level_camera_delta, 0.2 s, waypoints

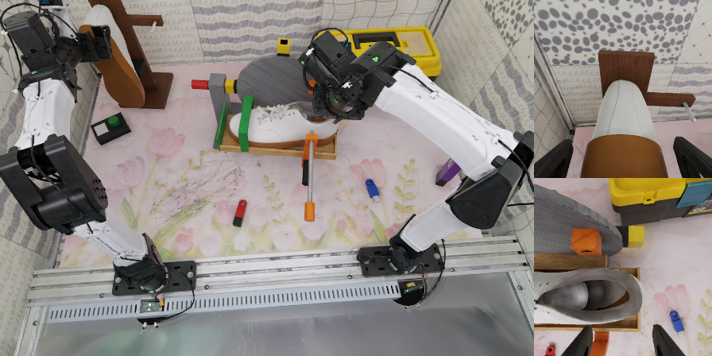R 137 569 490, 4 85 53, 100 1 -9, 54. L -433 500 670, 2 24 97, 100 -3 -2, 90. Camera 833, -2 88 48, 100 2 0

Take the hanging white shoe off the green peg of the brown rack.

R497507506502500498499 L500499500501500500501
